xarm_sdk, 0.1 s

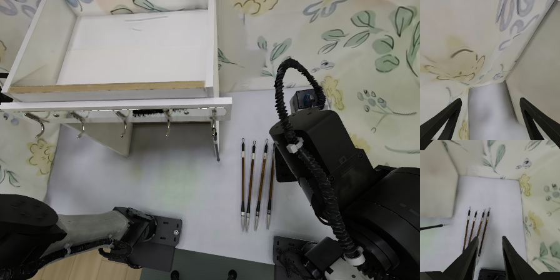R 226 -113 230, 59 -2 -81, 18 -97 15, 40. L 272 510 314, 83 0 -55, 0 -100 0, 94. Camera 89 13 614, 31 12 -94, 15 -99 -7
right.set_servo_cartesian([226.1, -113.5, 229.7, 169.5, -34.8, 16.2])
right.set_gripper_position(360)
left.set_servo_cartesian([272.4, 509.8, 313.8, 179.9, -56.6, 0.3])
left.set_gripper_position(850)

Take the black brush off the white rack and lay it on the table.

right.set_servo_cartesian([218.9, -71.2, 222.8, 168.5, -50.9, 14.2])
right.set_gripper_position(362)
